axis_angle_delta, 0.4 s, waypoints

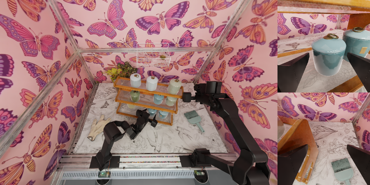R 353 -296 279, 76 3 -65, 4 -100 -1, 86. L 330 -29 70, 79 -59 -17, -59 -80 -1, 85. Camera -48 69 800, 63 0 -77, -1 -100 -1

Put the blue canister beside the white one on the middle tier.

right position: 0.0 0.0 0.0; rotation: -0.18 -0.94 -0.29 0.1
left position: 1.0 -0.8 -0.1; rotation: 0.00 0.34 -0.94 0.2; gripper: 8.6
